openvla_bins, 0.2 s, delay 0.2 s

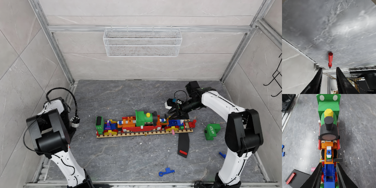R 161 118 876, -72 48 51, -7 -77 63, 32. L -406 258 860, -12 87 47, 96 23 -18, 32. Camera 888, 1 -64 -77

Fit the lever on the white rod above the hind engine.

128 128 128 128 128 128 88 128 128 128 128 128 128 83
